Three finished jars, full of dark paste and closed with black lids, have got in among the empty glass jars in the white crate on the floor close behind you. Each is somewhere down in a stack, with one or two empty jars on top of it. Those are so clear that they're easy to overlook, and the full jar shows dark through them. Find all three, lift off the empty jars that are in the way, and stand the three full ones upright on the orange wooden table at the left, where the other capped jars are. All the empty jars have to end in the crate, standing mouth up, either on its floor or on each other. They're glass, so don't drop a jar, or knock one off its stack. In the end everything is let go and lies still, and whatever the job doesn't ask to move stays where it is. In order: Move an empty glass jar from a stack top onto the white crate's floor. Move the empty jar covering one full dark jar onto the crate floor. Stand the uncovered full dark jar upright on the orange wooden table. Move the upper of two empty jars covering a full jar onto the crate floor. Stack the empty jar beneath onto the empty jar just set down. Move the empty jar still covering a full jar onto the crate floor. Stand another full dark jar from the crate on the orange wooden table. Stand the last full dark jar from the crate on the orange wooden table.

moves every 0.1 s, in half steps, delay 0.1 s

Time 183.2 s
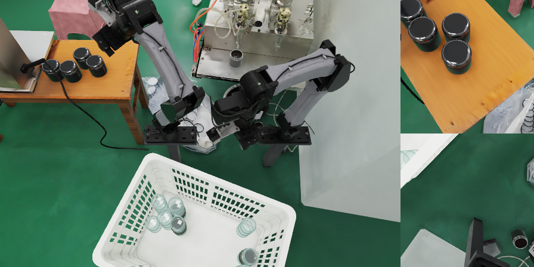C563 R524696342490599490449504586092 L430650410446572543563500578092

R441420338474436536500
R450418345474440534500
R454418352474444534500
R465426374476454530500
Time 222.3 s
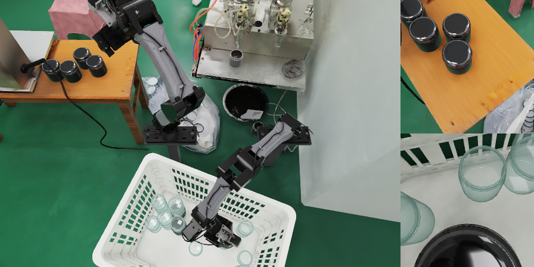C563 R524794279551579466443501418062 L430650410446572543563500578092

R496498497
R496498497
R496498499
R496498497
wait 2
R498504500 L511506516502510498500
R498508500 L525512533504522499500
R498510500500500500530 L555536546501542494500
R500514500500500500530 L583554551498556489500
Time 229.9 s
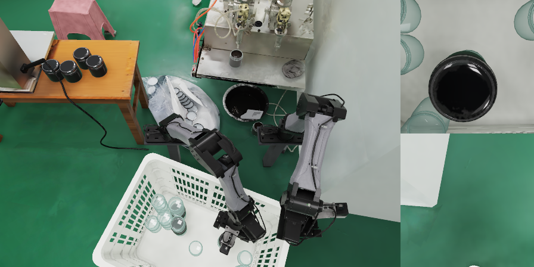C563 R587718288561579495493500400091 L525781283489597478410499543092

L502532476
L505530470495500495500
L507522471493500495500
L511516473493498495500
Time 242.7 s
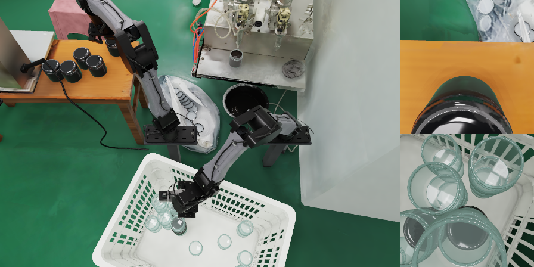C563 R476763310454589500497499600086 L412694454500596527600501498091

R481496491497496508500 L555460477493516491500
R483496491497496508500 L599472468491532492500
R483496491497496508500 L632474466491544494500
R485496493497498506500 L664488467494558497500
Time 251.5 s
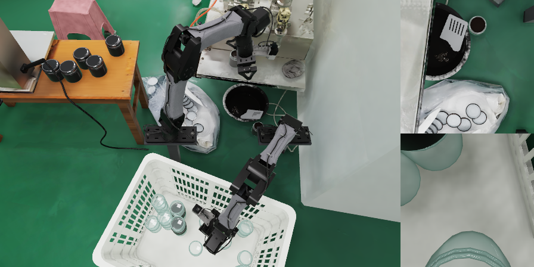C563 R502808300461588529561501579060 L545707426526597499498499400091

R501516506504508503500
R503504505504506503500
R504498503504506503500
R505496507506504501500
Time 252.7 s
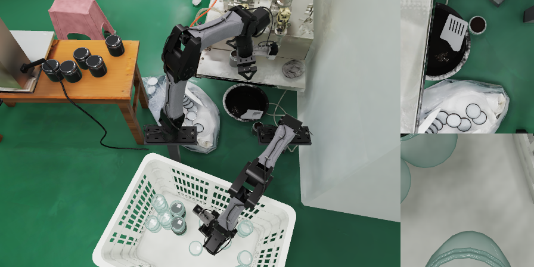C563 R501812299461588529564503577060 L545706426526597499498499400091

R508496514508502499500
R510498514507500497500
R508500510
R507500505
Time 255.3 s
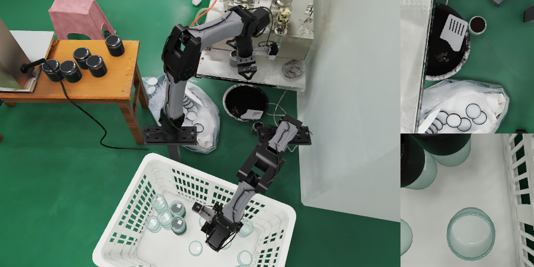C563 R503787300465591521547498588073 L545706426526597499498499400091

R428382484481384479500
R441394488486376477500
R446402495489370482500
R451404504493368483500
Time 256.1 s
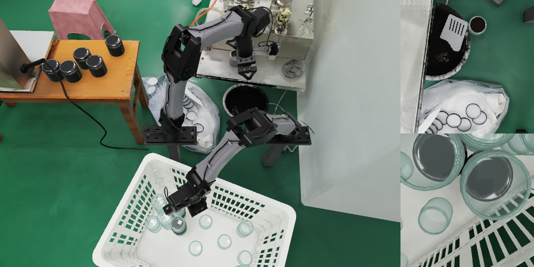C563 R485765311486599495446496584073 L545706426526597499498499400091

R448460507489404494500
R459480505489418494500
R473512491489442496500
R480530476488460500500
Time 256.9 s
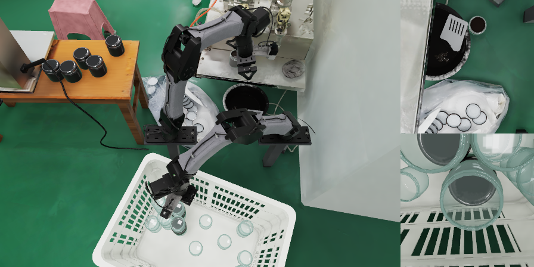C563 R477764316496600493411499546073 L545706426526597499498499400091

R474494463481494507500
R474496463481494507500
R474496463481494507500
R474494463481494507500
R477492468481496507500
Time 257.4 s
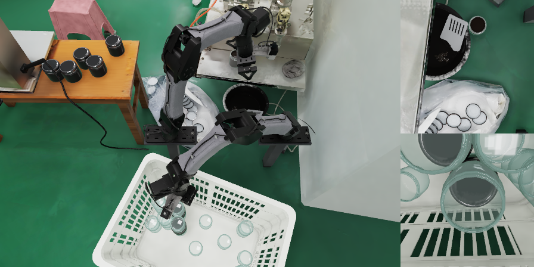C563 R476765315496600492410500544073 L545706426526597499498499400091

R482492475485498506500
R491496484489498502500
R495496493
hold
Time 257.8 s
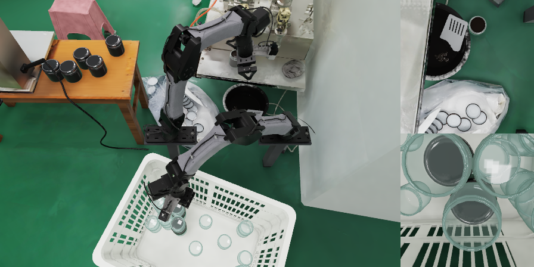C563 R474764312494599485410501543073 L545706426526597499498499400091

hold
R499502504
hold
hold
R502502502
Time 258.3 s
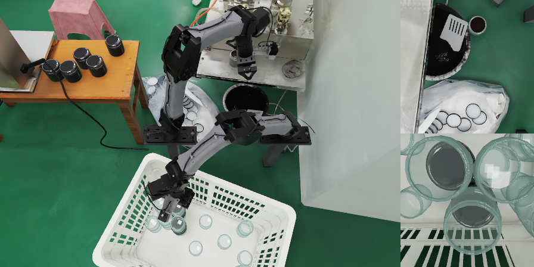C563 R474764311494599484409501542073 L545706426526597499498499400091

R502502502
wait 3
R498510500
R494522497500500502500
R495536495
R497544495
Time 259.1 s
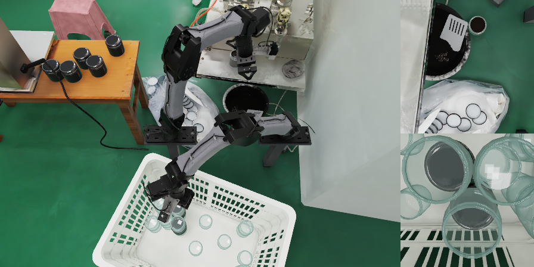C563 R473766311494599484409501542073 L545706426526597499498499400091

R495538495
R494530497
R494518497
R494508497
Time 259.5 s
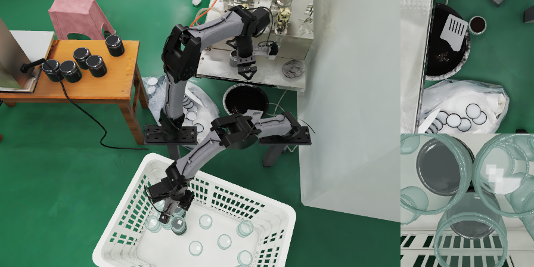C563 R473772311494599485409501542073 L545706426526597499498499400091

R496504497
R498504498
R500504498
R500504500
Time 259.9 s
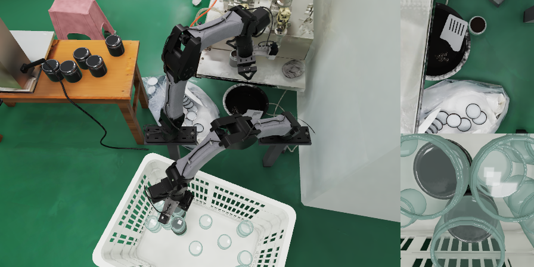C563 R473772310493599484409501542073 L545706426526597499498499400091

R502504500
R504504501
R506504501
R506504503
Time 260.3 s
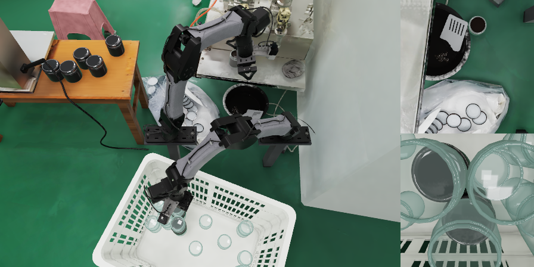C563 R472772310492598484409500542073 L545706426526597499498499400091

R508506503
R506504503
R506504501
R502500500
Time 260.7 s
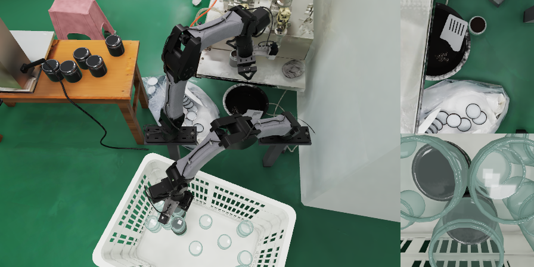C563 R473773310493598484409500542073 L545706426526597499498499400091

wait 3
R500510498
R497518495
R497530493
R495536493
R488528490
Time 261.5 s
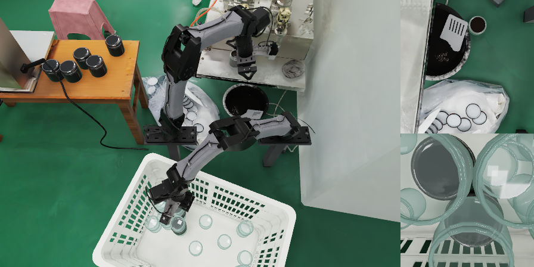C563 R474777311495599485409502542073 L545706426526597499498499400091

R482516489
R478506488499502506495
R476498486497502508495
R476494486497502508495
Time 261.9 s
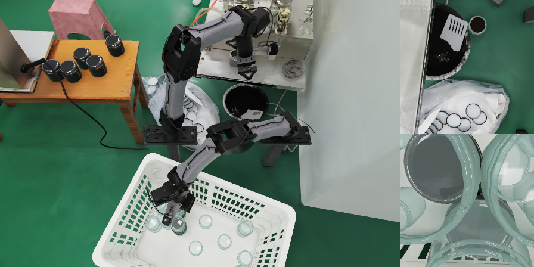C563 R475782311496599486409503542070 L545706426526597499498499400091

R482492489497502506500
R481494491
R483494491
R483494491499502506495
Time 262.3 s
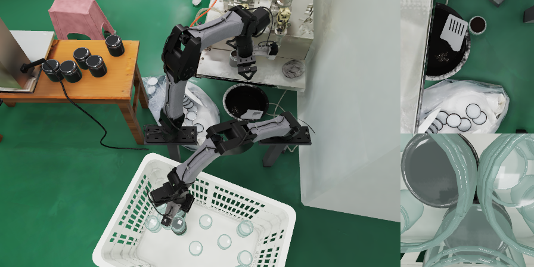C563 R474782310496599485409502542066 L545706426526597499498499400091

R483492491499502506495
R484492489499502504490
R485494491499502504490
R491496494500502502490
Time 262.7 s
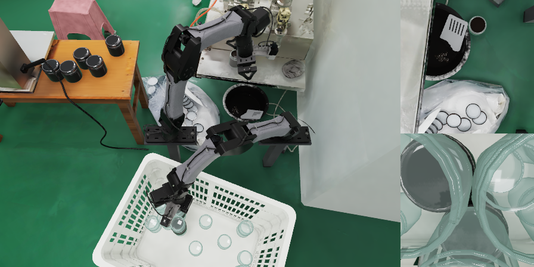C563 R473782310494599485409501542060 L545706426526597499498499400091

R496498499500502502495
R487466504497502506495
R478436508494502509495
R485422516494502511505
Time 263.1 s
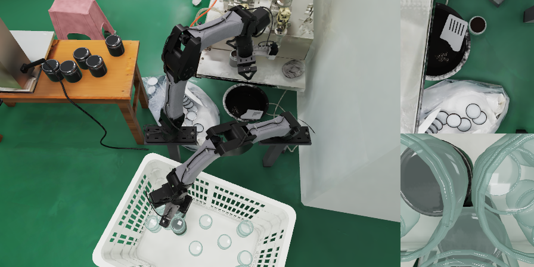C563 R473782309494599485410501543059 L545706426526597499498499400091

R492408521494502513500
R521402508494496513500
R536404494491492517500
R558428471491490517500
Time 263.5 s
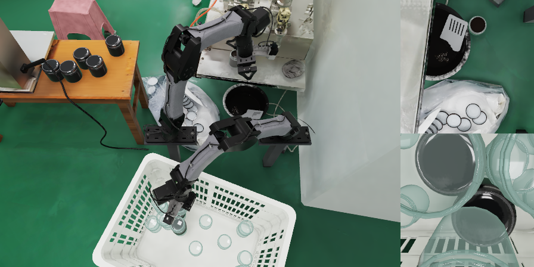C563 R479776312494599485410501543059 L545706426526597499498499400091

R574452450491488517500
R591512432494488509500
R601562430498492502500
R574578450498496502500
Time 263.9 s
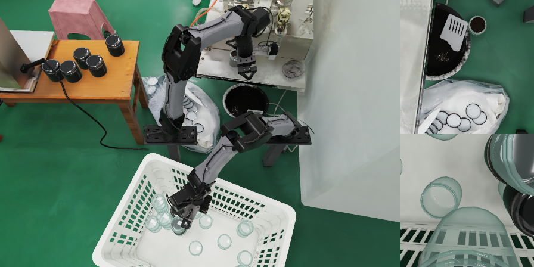C563 R494777306495599485407501536059 L545706426526597499498499400091

R552590470
R525584494
R503566505498506502500
R489538502497504506500
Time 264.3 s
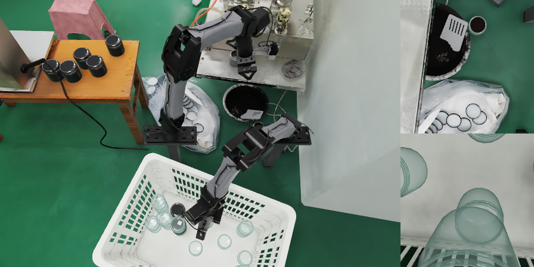C563 R505791300497599486406502533059 L545706426526597499498499400091

R484520499497504506500
R482506497495502505500
R482500497495502505500
R484498499
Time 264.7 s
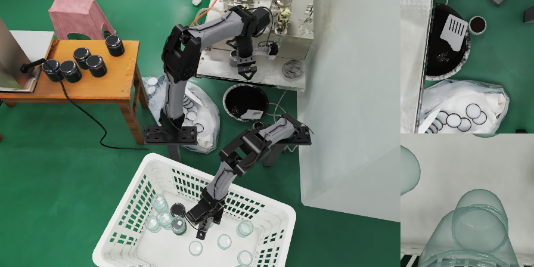C563 R505795301497599486406502534059 L545706426526597499498499400091

R486498498
R490498500
R490498500
R492498501
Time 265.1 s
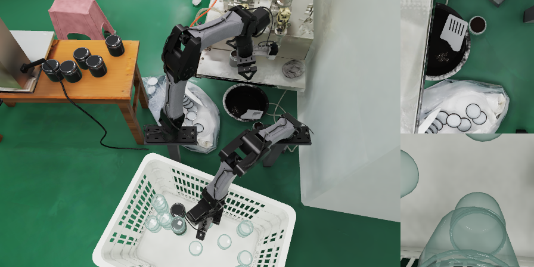C563 R504795300496599485406501534059 L545706426526597499498499400091

R494498501
R495498503
R497500504
hold
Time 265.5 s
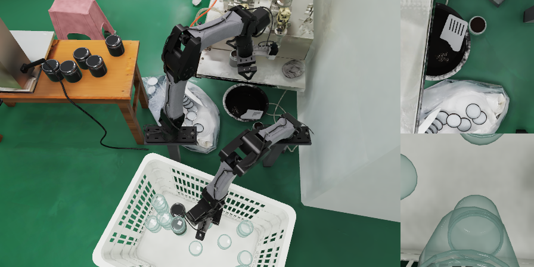C563 R503795300495599484406500534059 L545706426526597499498499400091

hold
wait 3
R501504504
R503510509
R504514513
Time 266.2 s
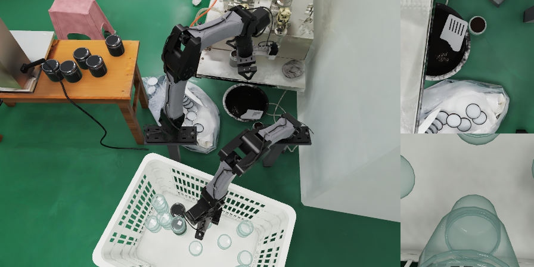C563 R503795300494599484406500535059 L545706426526597499498499400091

R507518515
R511518516
R516518515
R514514511
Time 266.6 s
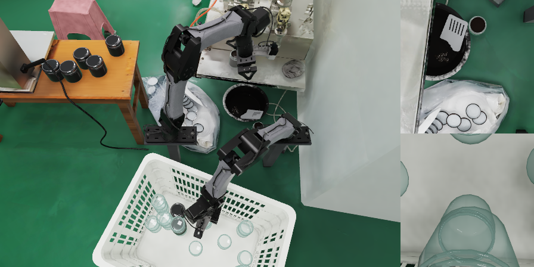C563 R502796301493598483407500536059 L545706426526597499498499400091

R513512508
R513510508
R513510508
R513510508
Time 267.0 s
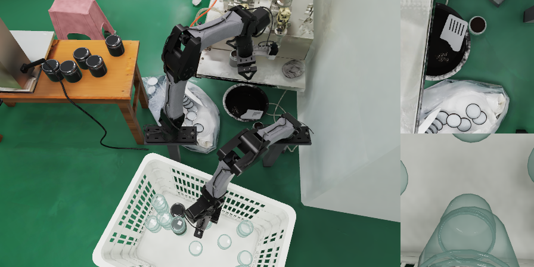C563 R502797301493598483407500536059 L545706426526597499498499400091

R507506505
R504502503
hold
hold
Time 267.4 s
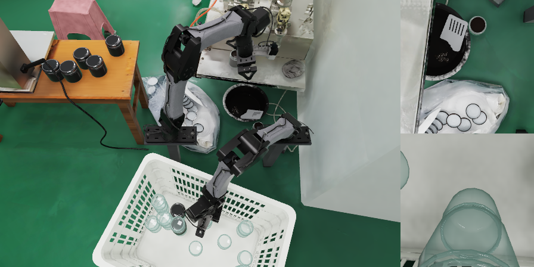C563 R503798303494599484406500535059 L545706426526597499498499400091

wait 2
R500500498
R500502498
R500502498500500500525
R500504498500500500525
R500504498500500500515
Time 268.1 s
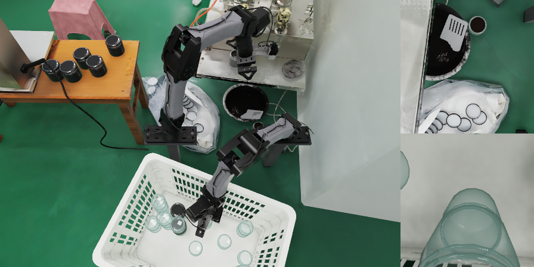C563 R503798303495599484406500534076 L545706426526597499498499400091

R500506498
R502506500
R504508501
R496478497
R491448494498500502500
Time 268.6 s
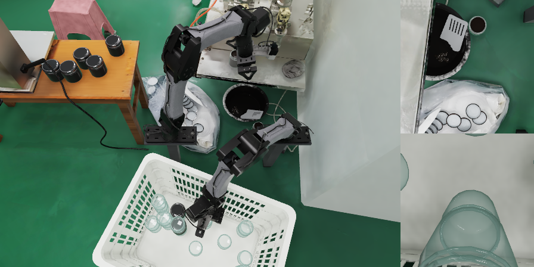C563 R503798302494598484406500534083 L545706426526597499498499400091

R494426501500500502500
R497404508
R480384497501522504500
R466380486501544506500
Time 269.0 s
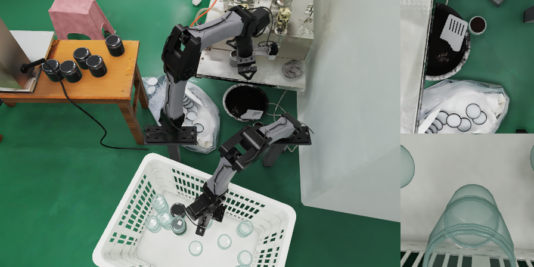C563 R503792303494598483406500535083 L545706426526597499498499400091

R449382479501576504500
R435382475501602504500
R422368472499618508500
R422356470496626511500
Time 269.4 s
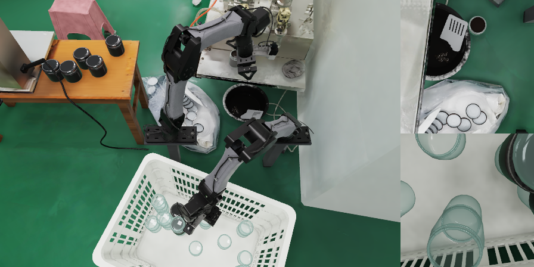C563 R496779300488598484422501563083 L545706426526597499498499400091

R435376477501620508500
R448402483503612507500
R459424489503594505500
R470448495504580503500
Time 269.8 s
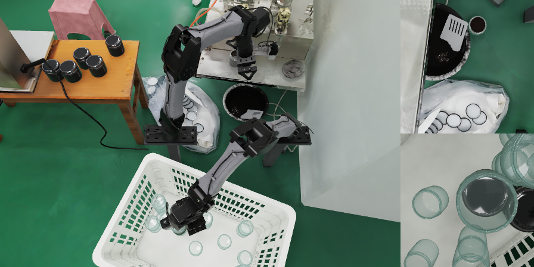C563 R483762293476596488466503594083 L545706426526597499498499400091

R480498509508556499500
R487534518511538498500
R498546522511524496500
R499538518511516498500
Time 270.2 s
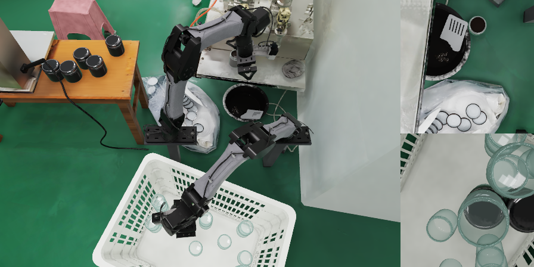C563 R478761291475596493490505599083 L545706426526597499498499400091

R494514509508512501500
R491500507507510505500
R489494506507508505500
R489494506507508505500
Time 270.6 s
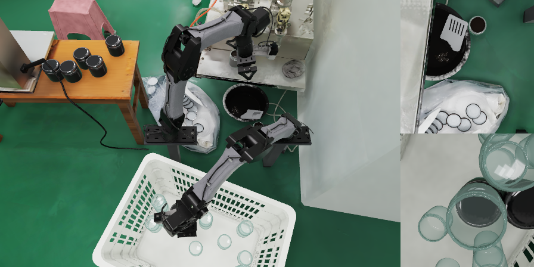C563 R479765292477597495492504600083 L545706426526597499498499400091

R489494506507508505500
R489494506507508505500
R495496507508506503500
R501500508506504501500
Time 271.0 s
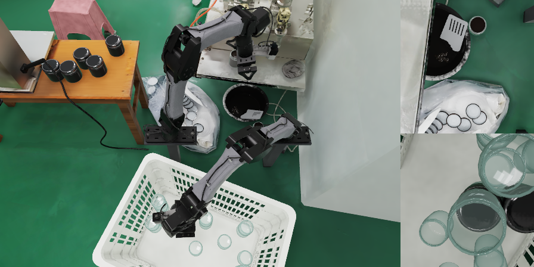C563 R478765292475597496494503600083 L545706426526597499498499400091

R503502507
R503502505
hold
hold
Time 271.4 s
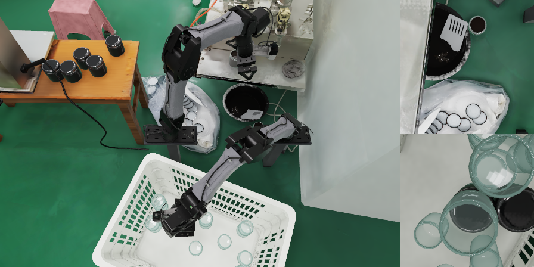C563 R478765294475597499496500600083 L545706426526597499498499400091

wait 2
R497508495
R493518495
R489530492
R489540492
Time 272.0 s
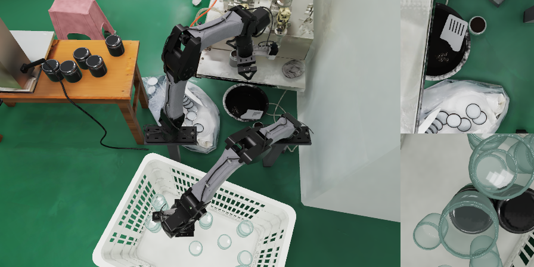C563 R477766293475597499496500600083 L545706426526597499498499400091

R487542492
R485540491
R481536491495498505500
R477532490493498507500
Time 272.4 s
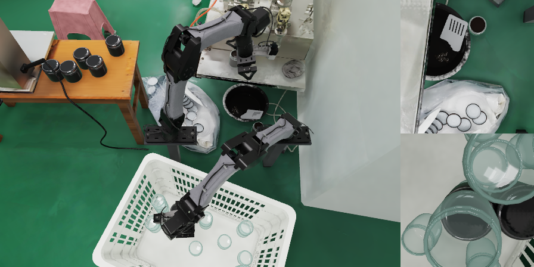C563 R478774294478598502496498600083 L545706426526597499498499400091

R476524488493498507500
R475520490493498507500
R475510490493498507500
R477502492493498507500
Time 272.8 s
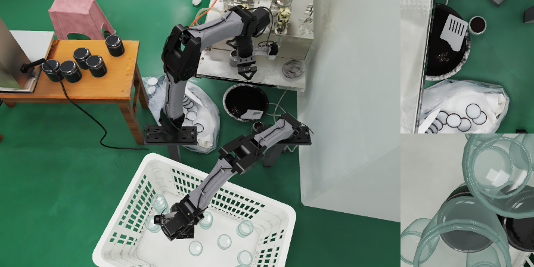C563 R477779294478597501496498600083 L545706426526597499498499400091

R479498492493498507500
R479498492495498507500
R481498493495498505500
R483498493495498505500
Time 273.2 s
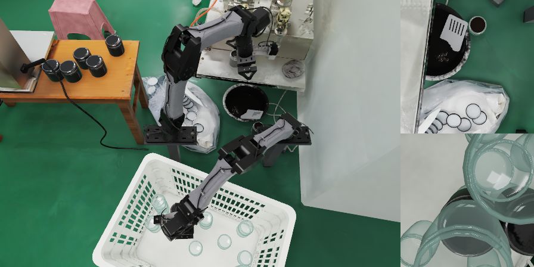C563 R477779293477597501497498600083 L545706426526597499498499400091

R485498495495498503500
R490500496
R494500497
R501502496
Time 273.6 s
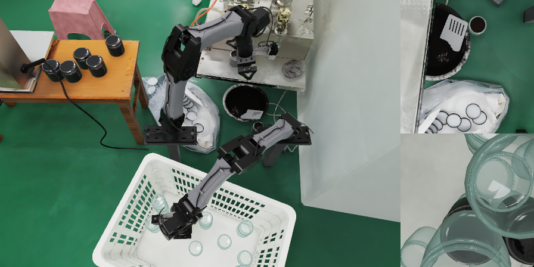C563 R474779293475597499497500600083 L545706426526597499498499400091

R503502496
R503500496
R505500497
R505500497
R504500499
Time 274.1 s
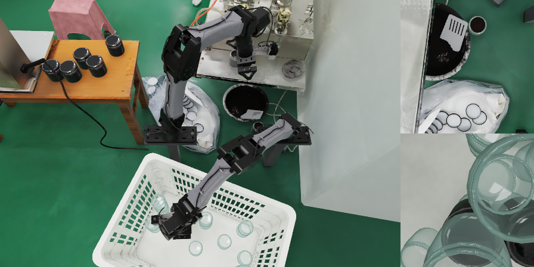C563 R474779293475597499496500600083 L545706426526597499498499400091

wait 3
R500504500
R500508500
R498510500500500500495
R498512500500500500495
